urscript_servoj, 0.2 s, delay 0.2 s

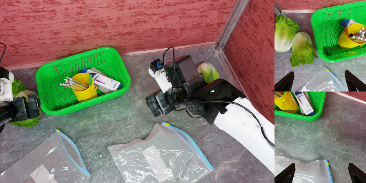R joints 24 87 81 -48 -1 -1, 363 -134 215, 54 25 -81, 43 -90 1, 93. L joints 1 83 77 -44 0 -1, 396 304 224, 63 0 -77, 0 -100 1, 93. Camera 66 -7 750, 52 -9 -85, -16 -99 0
servoj([0.4258, 1.5207, 1.4139, -0.8330, -0.0141, -0.0090]) # right
rq_move(2) # right
servoj([0.0110, 1.4573, 1.3486, -0.7625, -0.0062, -0.0141]) # left
rq_move(2) # left

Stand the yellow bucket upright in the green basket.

servoj([0.4245, 1.4840, 1.4101, -0.8184, -0.0130, -0.0119]) # right
rq_move(1) # right
rq_move(1) # left
